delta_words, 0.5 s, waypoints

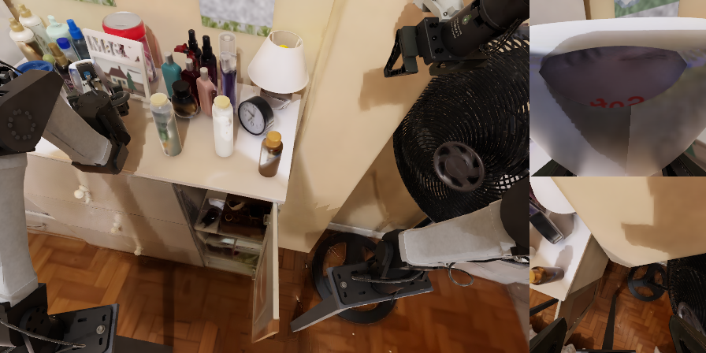R 285 248 417, -10 88 46, 98 0 20, 92. L -390 458 561, -54 -4 84, 84 5 54, 70. Camera 557, 8 82 57, 100 -9 0

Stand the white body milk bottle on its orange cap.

L right 3 down 23 near 7 tipnear 19 tipright 15 close 41
